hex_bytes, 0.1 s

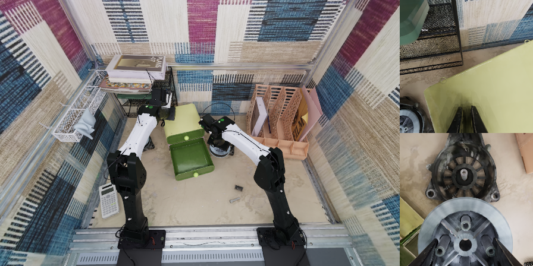R 108 752 512, 18 93 33, 88 0 -47, 63. L -163 643 642, 11 71 69, 99 1 -16, 10. Camera 884, 0 79 62, 100 0 0

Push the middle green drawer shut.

8047FC7F980E80A803C3F800800800800800800E73
